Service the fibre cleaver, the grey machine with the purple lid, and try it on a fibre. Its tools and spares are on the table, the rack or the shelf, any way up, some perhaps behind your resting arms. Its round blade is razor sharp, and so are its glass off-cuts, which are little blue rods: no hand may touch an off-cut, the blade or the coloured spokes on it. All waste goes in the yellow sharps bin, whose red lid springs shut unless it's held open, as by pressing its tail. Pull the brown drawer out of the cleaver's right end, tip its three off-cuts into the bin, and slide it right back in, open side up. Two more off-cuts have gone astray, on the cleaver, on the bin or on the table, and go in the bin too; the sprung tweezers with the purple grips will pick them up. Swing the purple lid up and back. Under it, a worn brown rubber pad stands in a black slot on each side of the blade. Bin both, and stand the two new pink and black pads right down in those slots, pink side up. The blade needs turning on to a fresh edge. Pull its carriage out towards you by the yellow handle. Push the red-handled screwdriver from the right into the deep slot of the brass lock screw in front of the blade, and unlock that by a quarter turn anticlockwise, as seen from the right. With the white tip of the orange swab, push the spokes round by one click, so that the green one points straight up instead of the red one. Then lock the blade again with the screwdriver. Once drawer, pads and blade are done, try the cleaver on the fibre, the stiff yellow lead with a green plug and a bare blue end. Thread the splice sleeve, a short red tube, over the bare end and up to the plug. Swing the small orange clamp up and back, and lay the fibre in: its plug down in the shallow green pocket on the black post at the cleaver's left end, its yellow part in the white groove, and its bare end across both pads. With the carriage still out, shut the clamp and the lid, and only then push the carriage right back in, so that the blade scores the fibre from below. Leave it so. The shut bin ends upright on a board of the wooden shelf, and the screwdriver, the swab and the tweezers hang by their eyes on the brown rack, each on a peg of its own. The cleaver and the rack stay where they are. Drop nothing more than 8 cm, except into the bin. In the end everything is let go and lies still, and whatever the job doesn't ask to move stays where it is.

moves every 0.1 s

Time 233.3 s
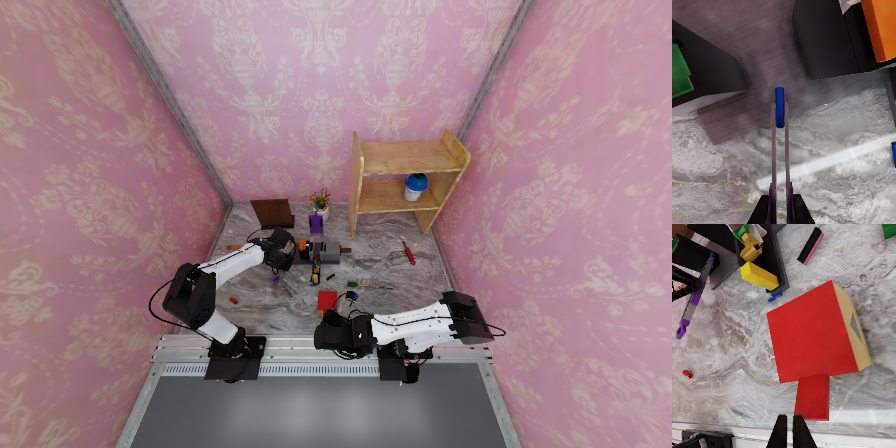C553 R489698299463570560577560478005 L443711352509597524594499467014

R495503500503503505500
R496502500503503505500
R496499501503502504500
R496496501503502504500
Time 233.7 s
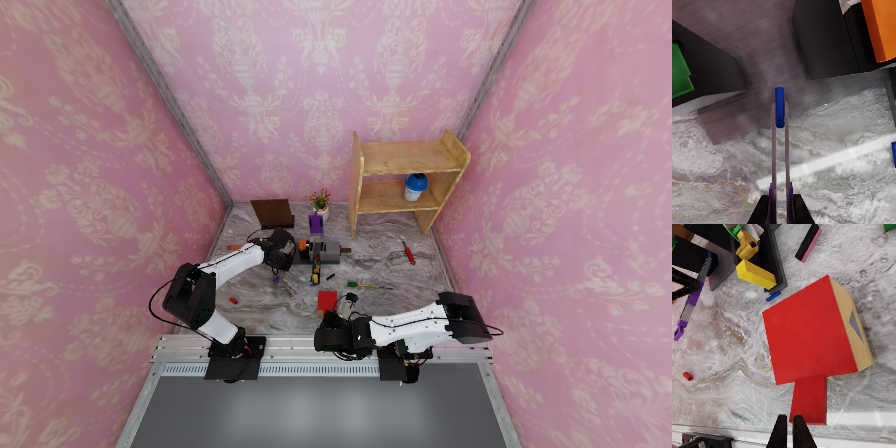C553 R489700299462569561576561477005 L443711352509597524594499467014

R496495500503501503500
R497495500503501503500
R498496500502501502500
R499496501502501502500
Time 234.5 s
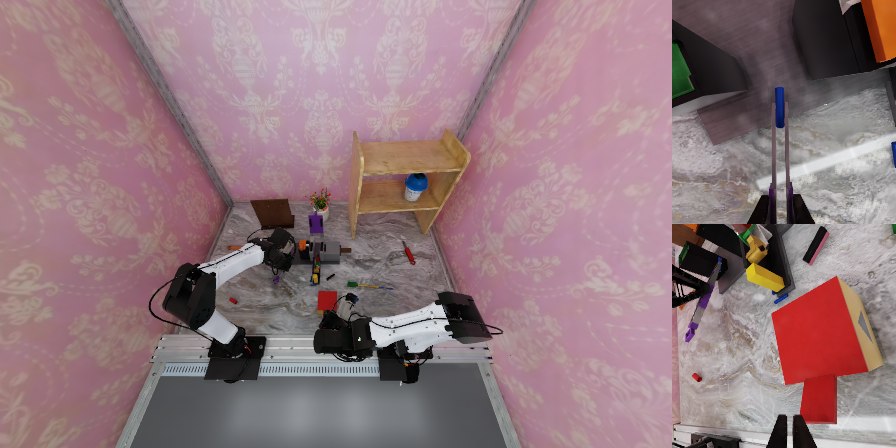C553 R488699299461567564574564478005 L443711352509597524594499467014

hold
R497506499500500501500
R494511498499500502500
R494516498
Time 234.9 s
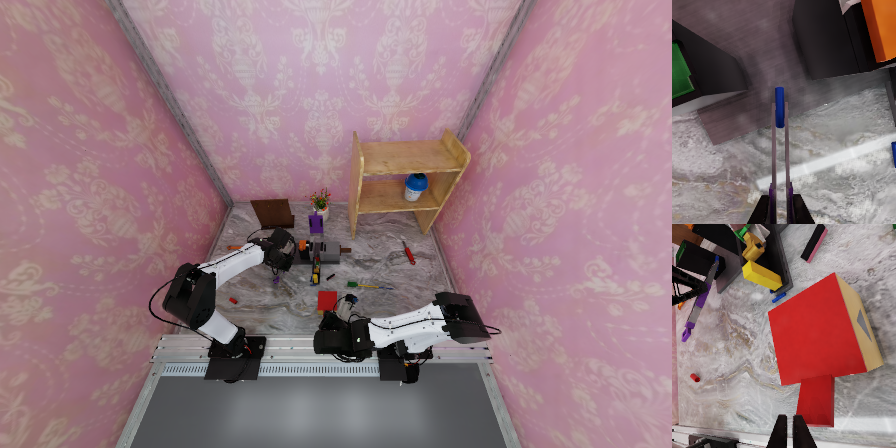C553 R488701299461567564574564478005 L443711352509597524594499467014

R495517498
R495515498
R496515498
R498515500500500500500
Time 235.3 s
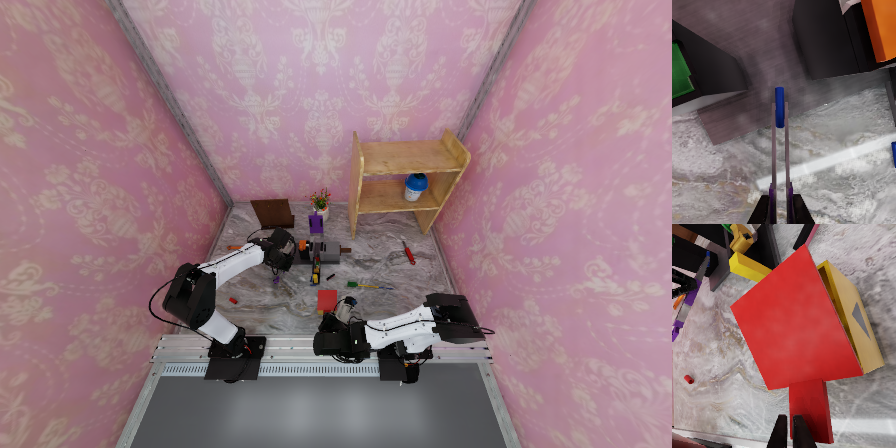C553 R487706299460566564573565478005 L443711352509597524594499467014

R499515502
R500512502500500498500
R501511502
R502510502
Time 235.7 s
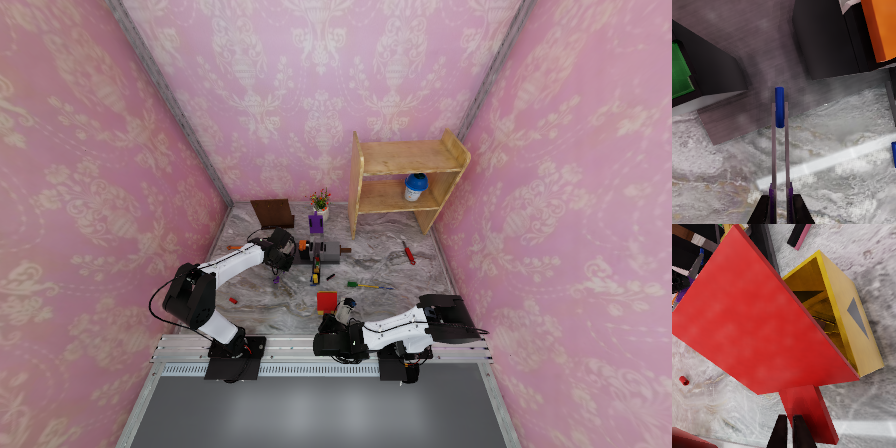C553 R487709299460565565572565478005 L443711352509597524594499467014

R503512502500499497500
R504512502500499496500
R503511501499499496500
R503508501499499496500
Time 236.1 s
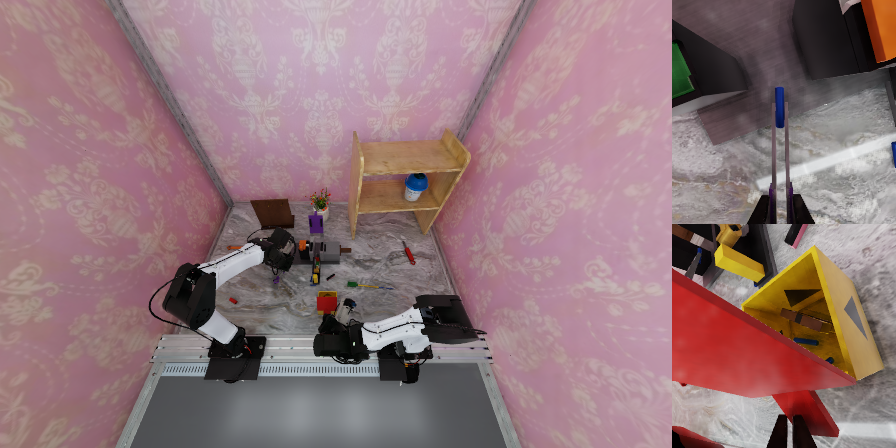C553 R486710299460565565572566478005 L443711352509597524594499467014

R503507498499499497500
R502507496498499497500
R503507497498499497500
R503507497498499497500
R503507498498499497500
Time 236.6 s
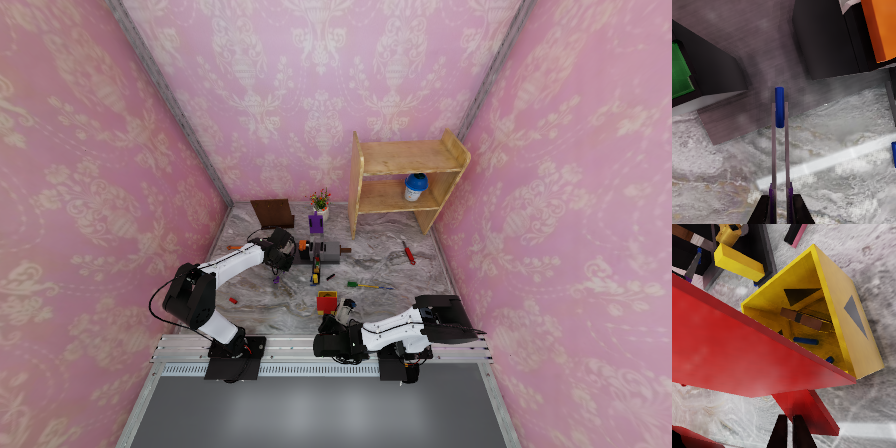C553 R486711299460565565572566478005 L443711352509597524594499467014

R503507498498499497500
R503507498498499497500
R503507498498499497500
R503507498498499497500
R503506498498499497500
R503505498
R503504499
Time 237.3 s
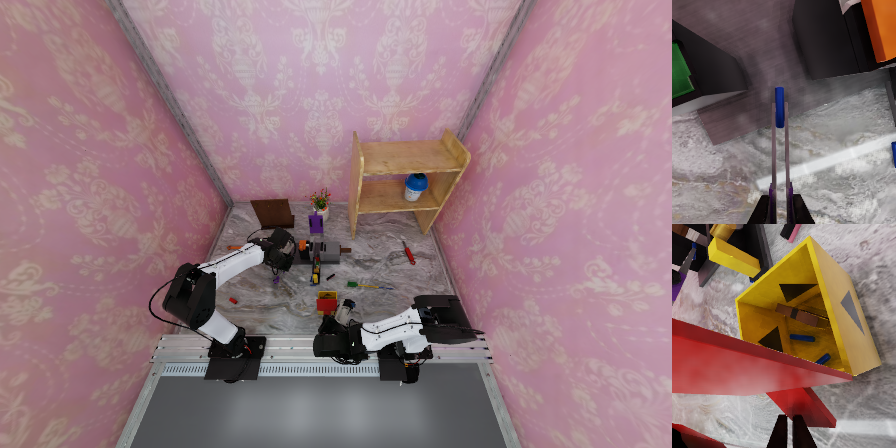C553 R486712299460566564573565478005 L443711352509597524594499467014

R502502500
hold
hold
hold
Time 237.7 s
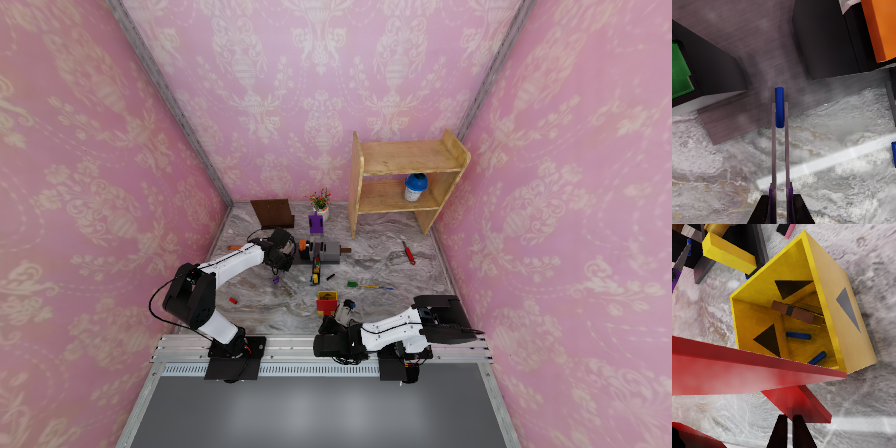C553 R487712298461567563574564478005 L443711352509597524594499467014

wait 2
L503497488500505501500
L505495476500510501500
L507491464500516501500
L509484458501520500500
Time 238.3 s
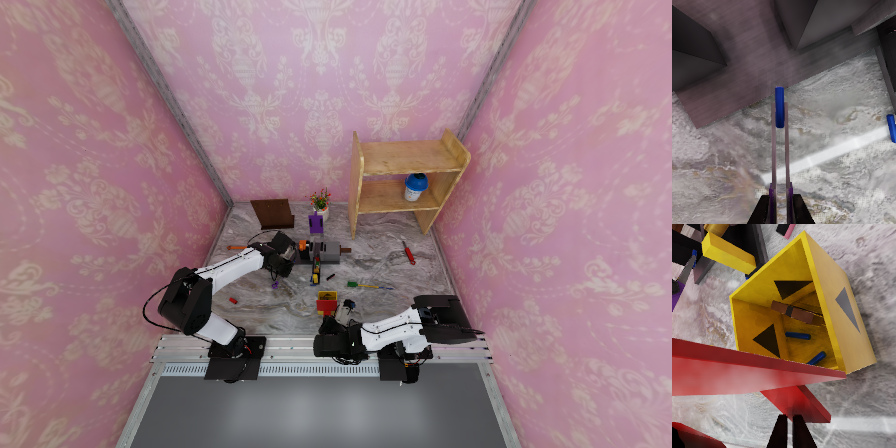C553 R487712298461567563574564478005 L443711345510597522591500458014

L508483466502518499500
L510485465501519499500
L512488462499521500500
L510491468499518500500
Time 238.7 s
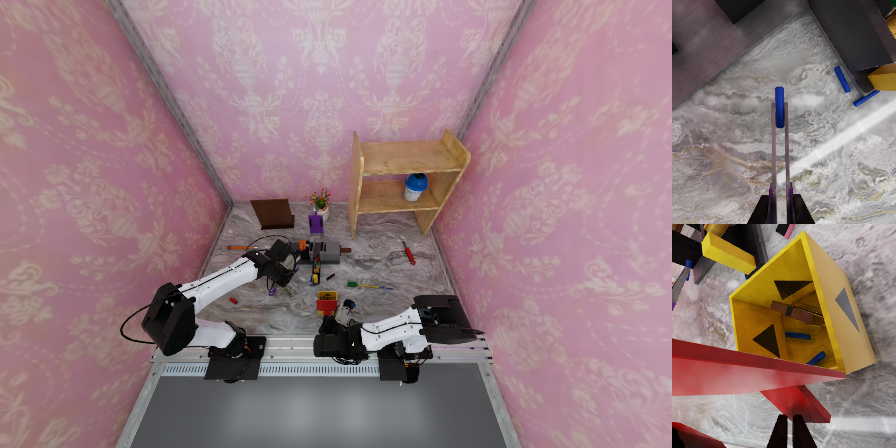C553 R487712298461567563574564478005 L447707335515597521581500441014

L512489467499519500500
L515487466499521500500
L520485463499524501500
L524484462499526500500
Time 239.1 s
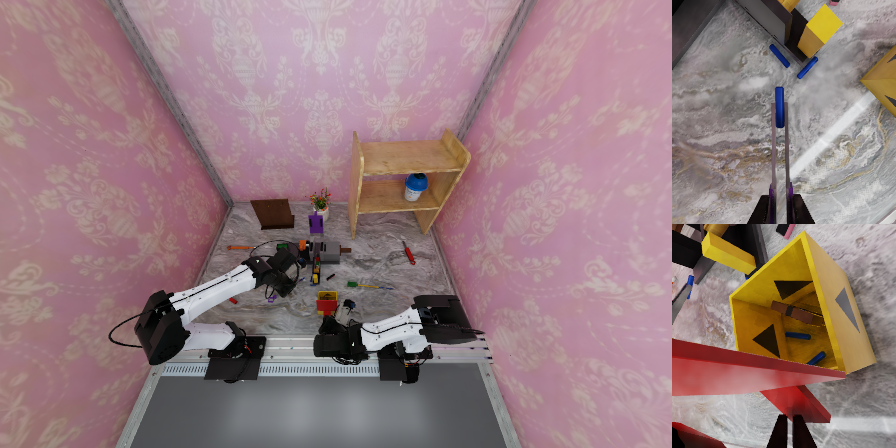C553 R487712298461567563574564478005 L452704324518597516566500425014

L527483467500526500500
L530480473500526499500
L535477480501526497500
L536478484501525497500
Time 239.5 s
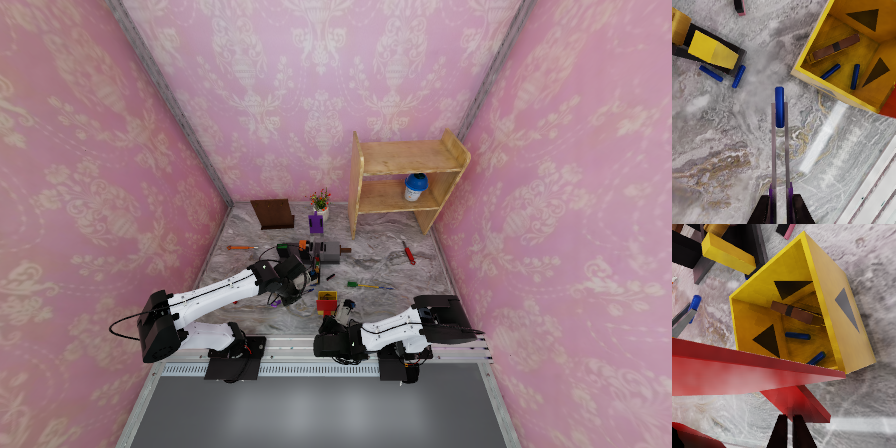C553 R487712298461567563574564478005 L461700316522597511544500410014

L526485489500518499500
L523489491500516499500
L522491494500515499500
L523491495500515499500
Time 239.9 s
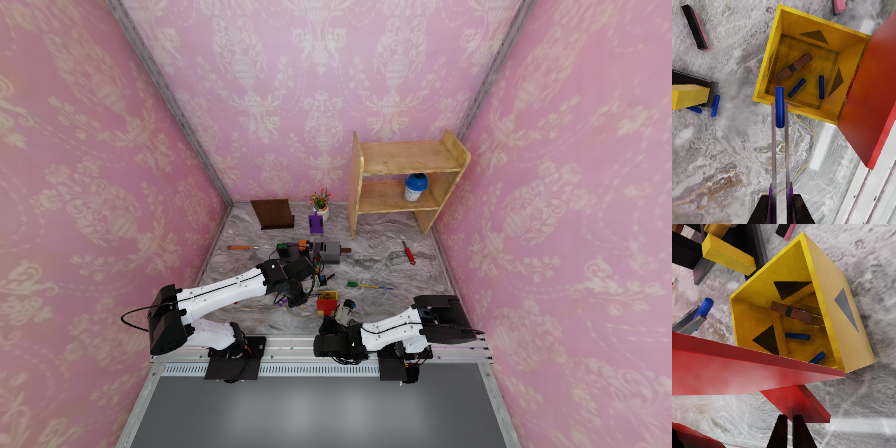C553 R487712298461567563574564478005 L468699313523597507528500404014

L522491496500513498500
L514496497500509498500
L508500498500506498500
L506502498500504498500
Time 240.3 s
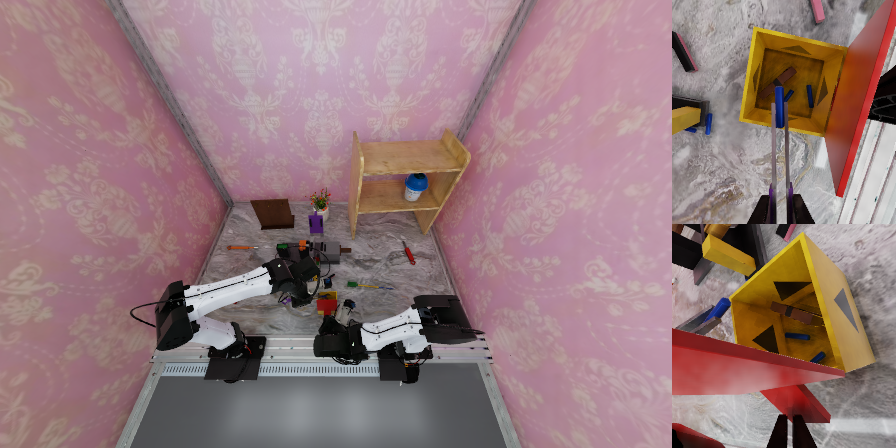C553 R487712298461567563574564478005 L472699312523597505521500402014

L506505499500503498500
L505508498
L505509498
L505507498
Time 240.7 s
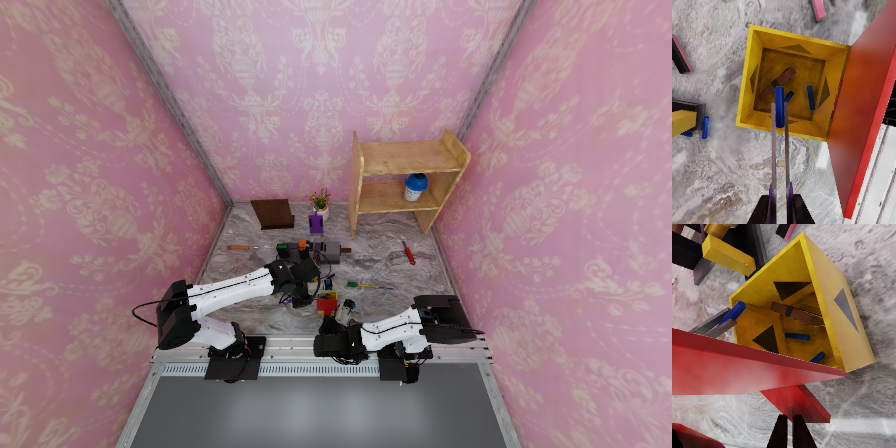C553 R487712298461567563574564478005 L472701312523597505520500402014

L505503499
L505500498
L504499498
L504500498
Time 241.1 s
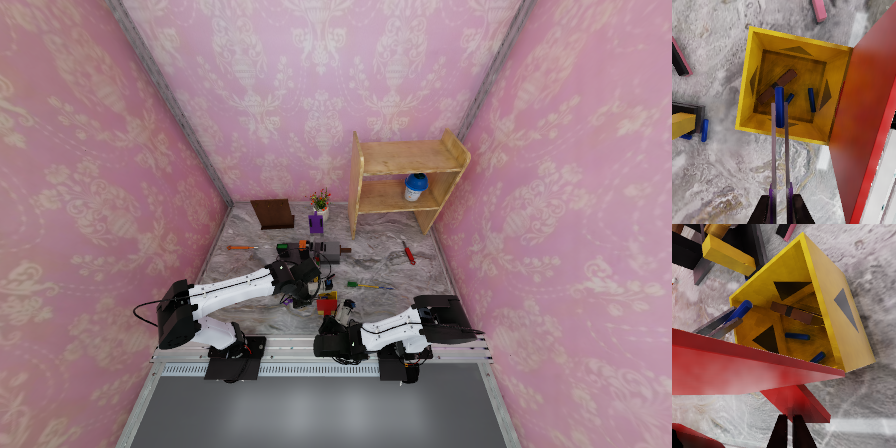C553 R487712298461567563574564478005 L472702313524597505520501402014

L504500498
L503500498
L502500498
hold
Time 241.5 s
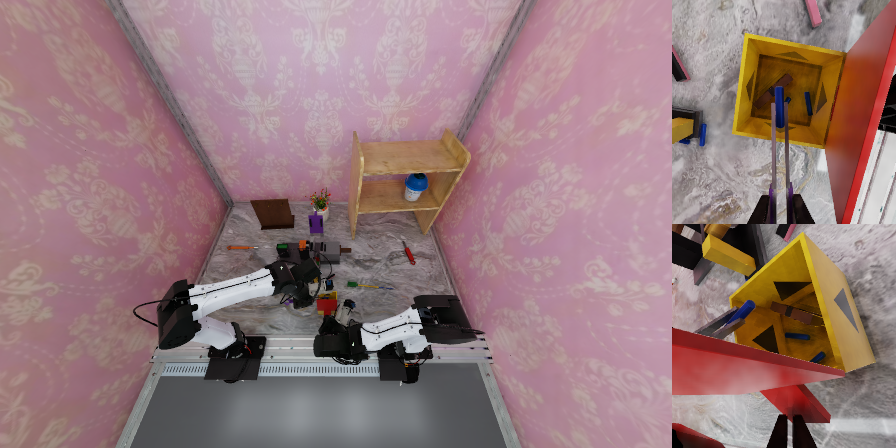C553 R487712298461567563574564478005 L473701312525597505518500402014

hold
hold
hold
L499500500500500500504
hold
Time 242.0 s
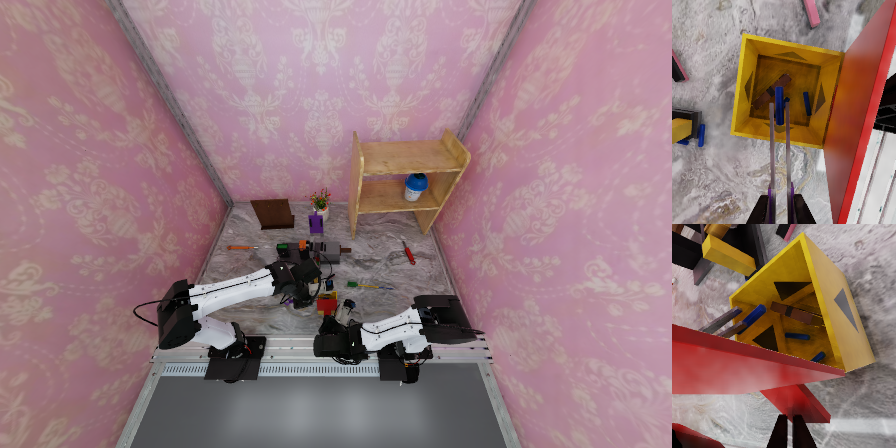C553 R487712298461567563574564478005 L473702312525597504518500402017

hold
hold
hold
hold
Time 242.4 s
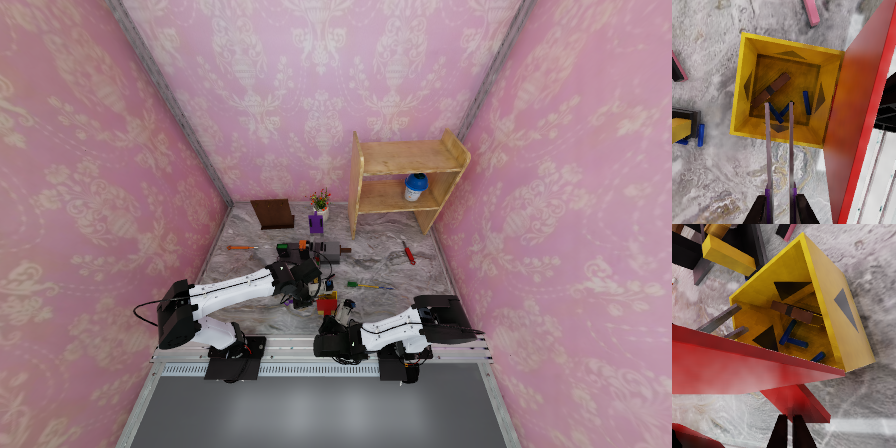C553 R487712298461567563574564478005 L473702312525597504518500402018

hold
hold
hold
hold
L498481500501500499500
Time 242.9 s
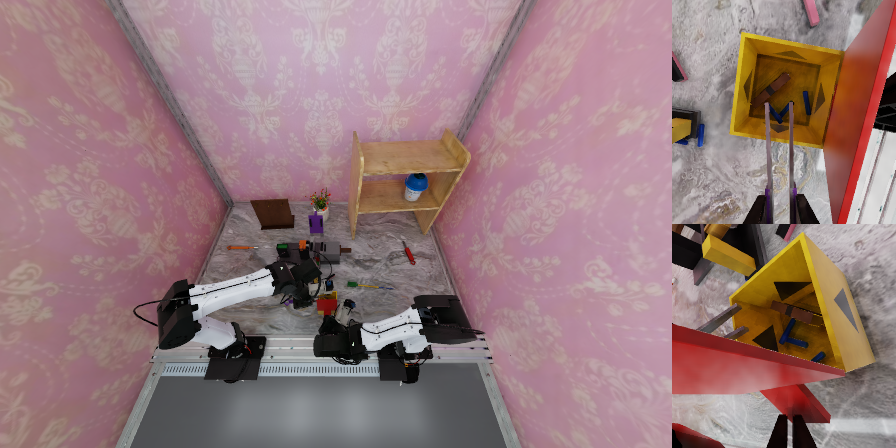C553 R487712298461567563574564478005 L473702312525597504518500402018

L497462499501501498500
L483468498502502500500
L471479498502502501500
L457498495500502504500
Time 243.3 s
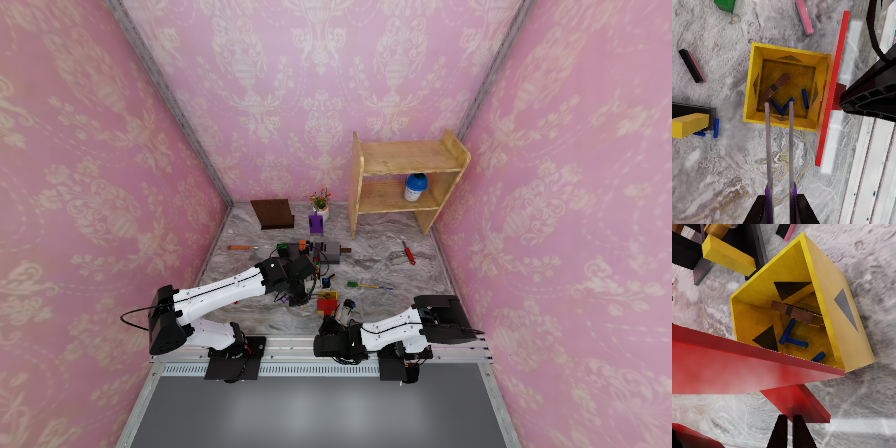C553 R487712298461567563574564478005 L470694312528596506516502401018

L452513501498503508500
L454519507498504508500
L462517511499505507500
L474516520500506506500
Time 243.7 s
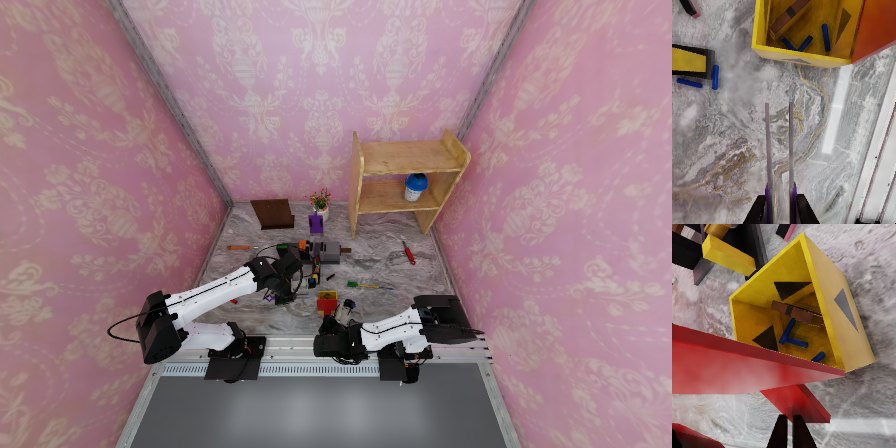C553 R487712298461567563574564478005 L456700315519598504516501401018

L486513529500507505500
L493515536499507504500
L503513542499506503500
L511507543501506501500
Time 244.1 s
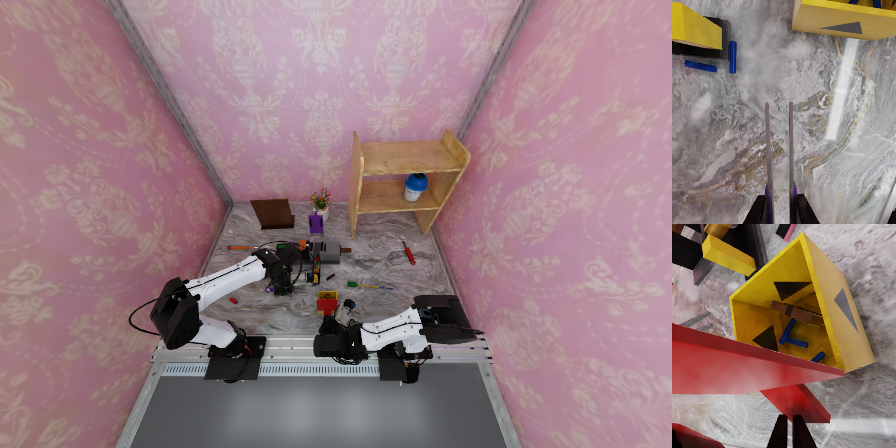C553 R487712298461567563574564478005 L453707325513599500512498401018

L515503540502506499500
L512501530502504499500
L507506518
L504510509
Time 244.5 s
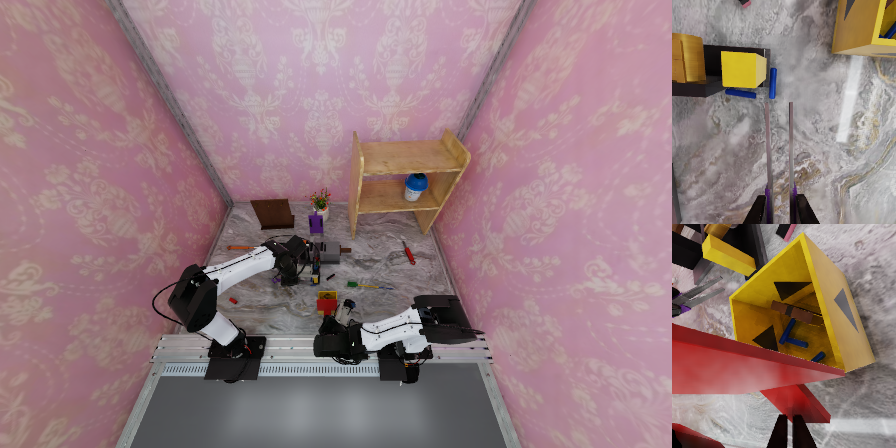C553 R487712298461567563574564478005 L457709333514599501508500400018

L502512506
L500514503
L499515502
L498511501
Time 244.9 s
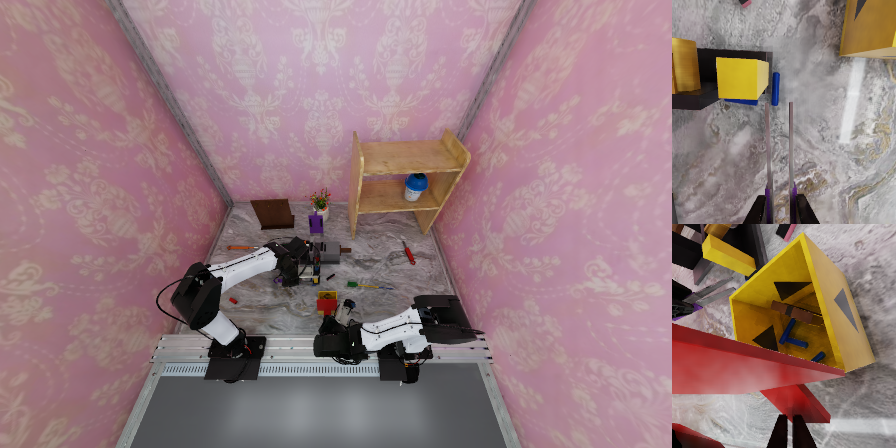C553 R487712298461567563574564478005 L457712334514599502507501400018

L498510501
L498510501
L498512501
L498512500
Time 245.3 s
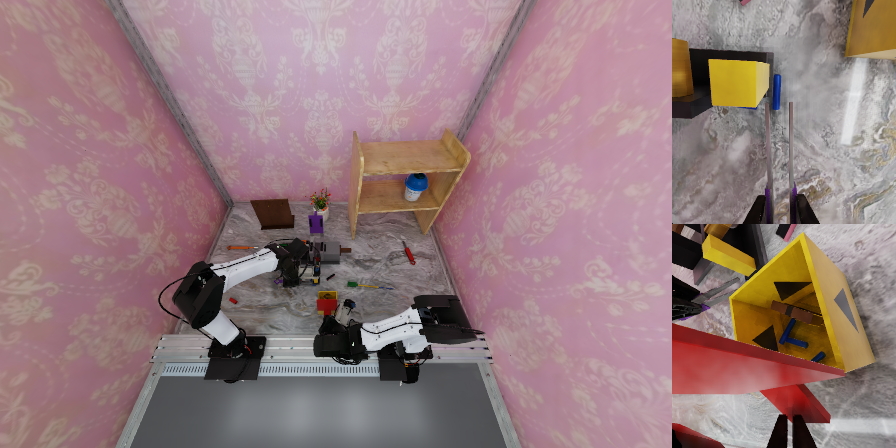C553 R487712298461567563574564478005 L457714334514599502507501400018

L498509500
L497505500
L497503500
L497504500
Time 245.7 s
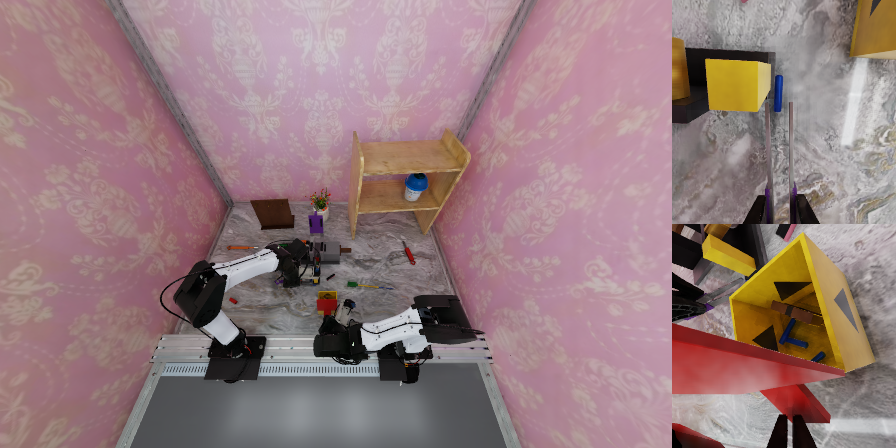C553 R487712298461567563574564478005 L457715334514599502507501400018

L497503499
L498503499
L499501499
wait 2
L500502500500501500500
L501503501500502500500
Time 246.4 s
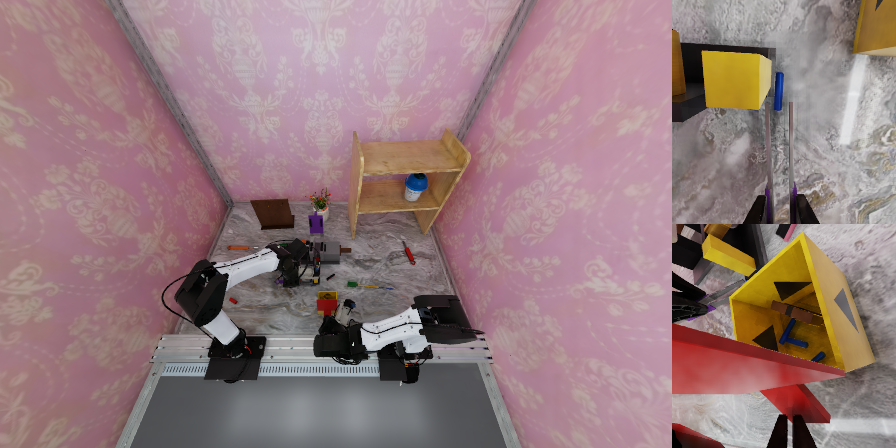C553 R487712298461567563574564478005 L457716334514599501507500400018

L501505501
L501505501500503500500
L500505501
L500505501
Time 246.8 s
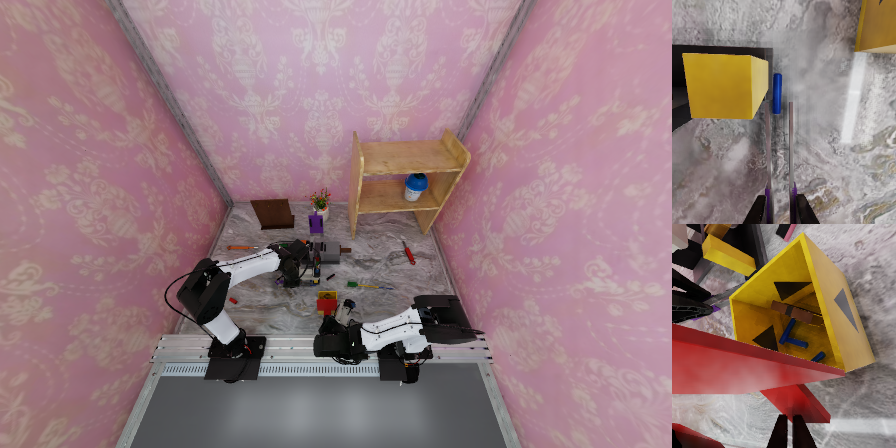C553 R487712298461567563574564478005 L457718334514599500505500400018

L500504501
L500502501
hold
hold
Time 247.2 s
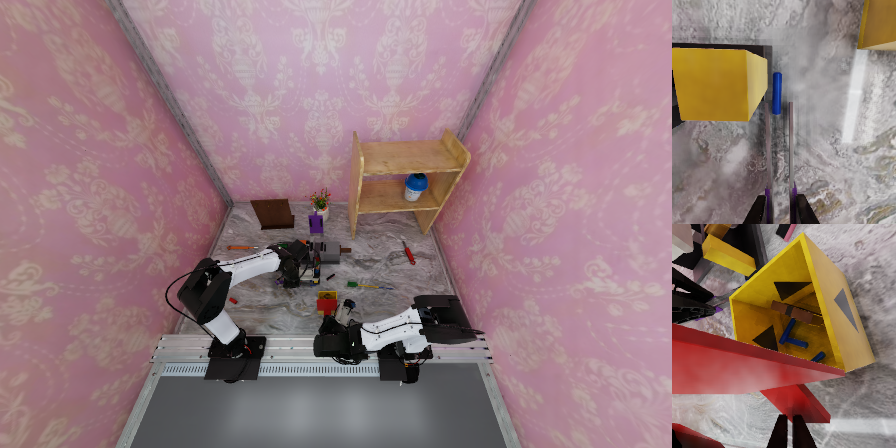C553 R487712298461567563574564478005 L457719335514599500504500400018

hold
hold
L500500500500501500494
L500500500500500500494
L500500500500500500495
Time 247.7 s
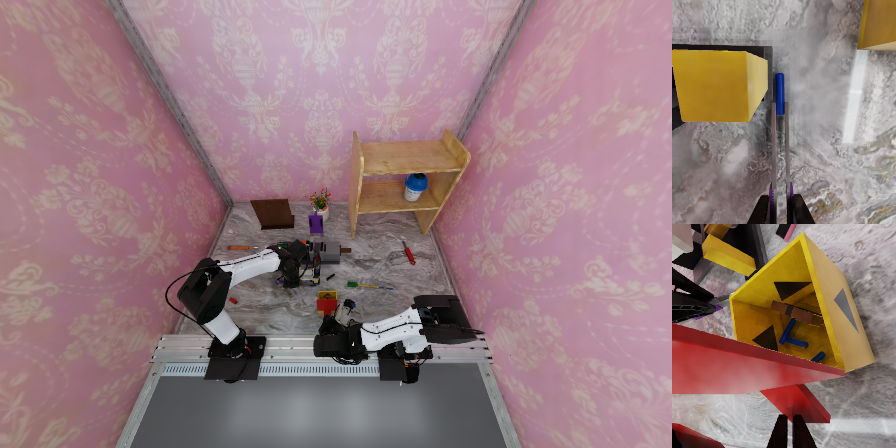C553 R487712298461567563574564478005 L457719335514599501504500400015

hold
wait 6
L499485498
L498470497502500499500
L498463496502500498500
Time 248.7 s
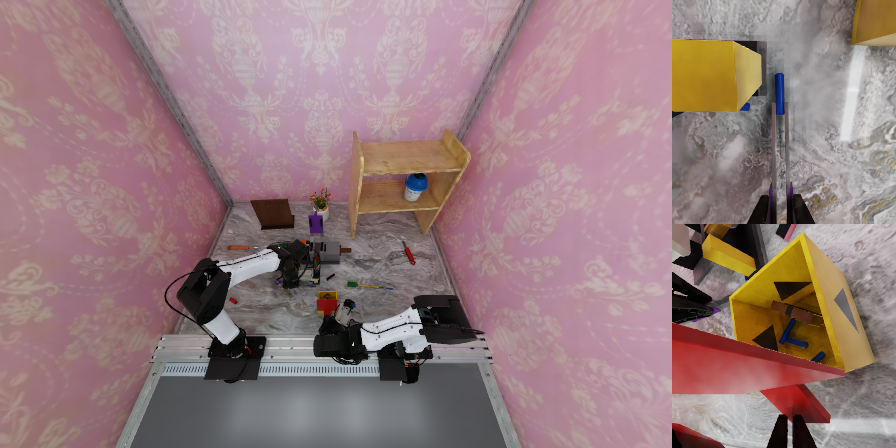C553 R487712298461567563574564478005 L456717334513599500504499400015

L500458498504500497500
L501467500504500497500
L500480499
L499491497500500500500
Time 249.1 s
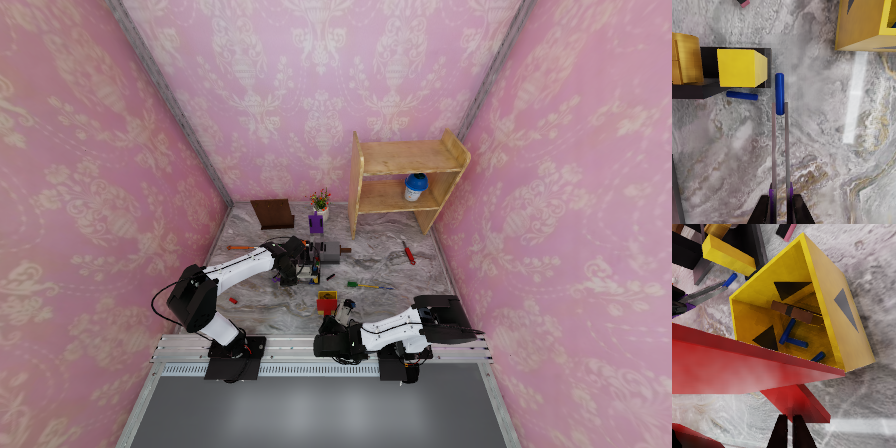C553 R487712298461567563574564478005 L456710334515599502504502400015

L500496497
L500498498500500500500
L500501497499500501500
L499504496
L499504496
L499504497
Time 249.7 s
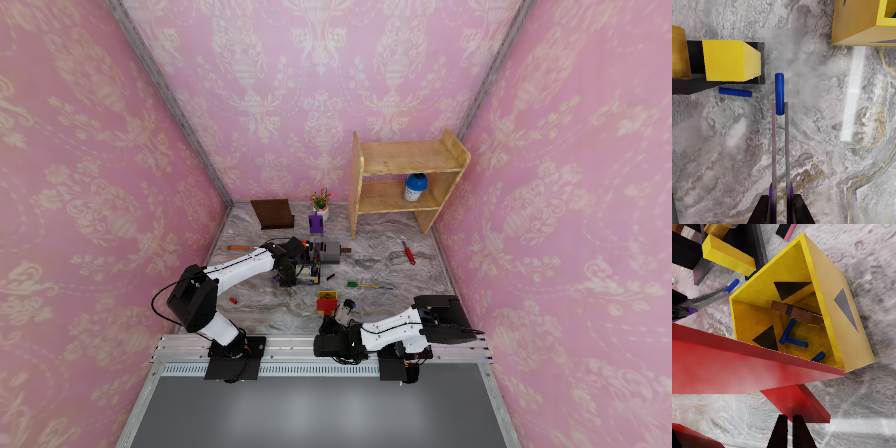C553 R487712298461567563574564478005 L455711333514599501504500400014

L501502499
hold
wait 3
L497496491504501496500
L493493482508502491500
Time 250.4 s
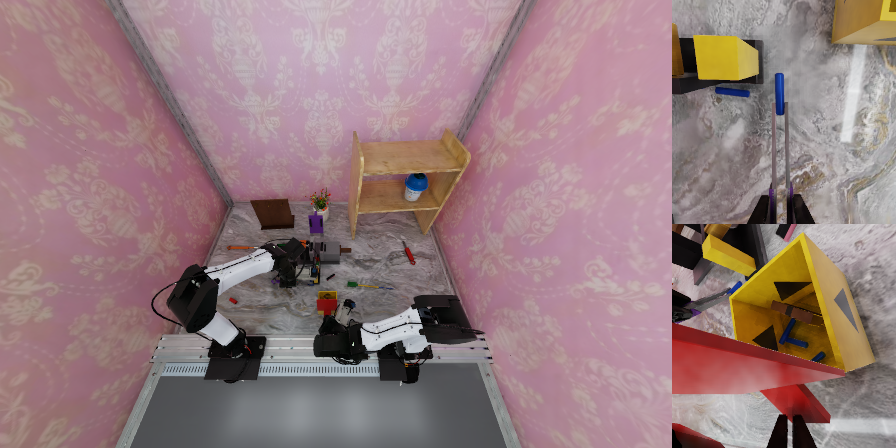C553 R487712298461567563574564478005 L454713331515599501504501400014

L493484471513504485500
L499472469518506480500
L519462471518509482500
L535458471514511487500
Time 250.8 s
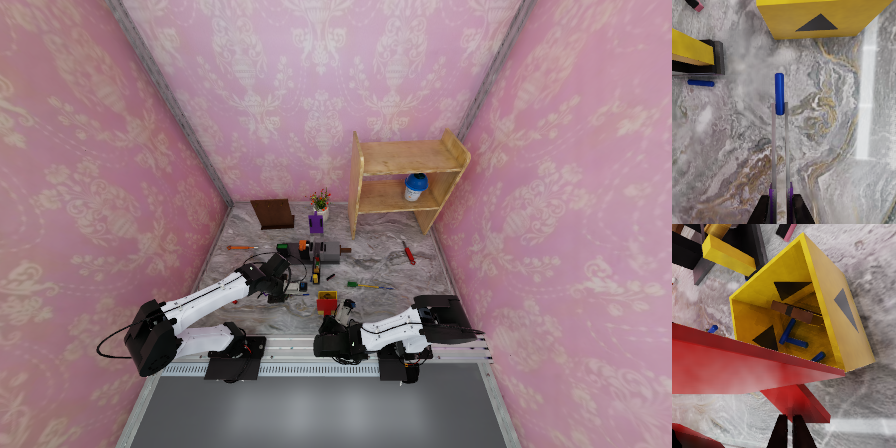C553 R487712298461567563574564478005 L452706318530595512497514401014

L545463482504509497500
L543469495497504506500
L537474506495500510500
L529481508493499512500
